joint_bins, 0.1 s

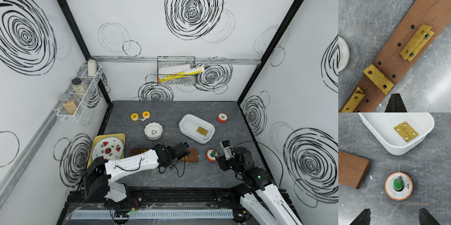R joints 19 29 30 -46 0 0, 195 -236 141, 67 24 -71, 33 -94 0, 59. L joints -64 84 64 -50 -21 -5, 194 45 138, 47 -12 -87, -73 -60 -31, 0. Camera -122 74 900, 64 -2 -77, 0 -100 2

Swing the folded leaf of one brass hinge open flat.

128 128 128 128 128 128 165 128 137 135 127 130 140 1
